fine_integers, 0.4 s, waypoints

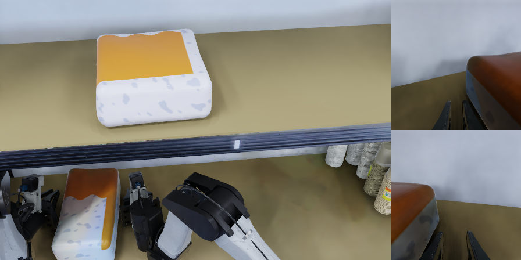R 478 70 38, 98 18 -7, 18 -98 -1, 30. L 486 284 48, 92 -38 -7, -38 -92 2, 16. Camera -351 -3 868, 79 -9 -61, -12 -99 -1
47797,7039,3805,-21938,-1948,-20536,2971,48555,28432,4813,20733,-3919,19349,1576

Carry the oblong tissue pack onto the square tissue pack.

48162,8387,3545,-21828,-2416,-20354,3052,49220,26416,3661,20498,-4146,18960,1552
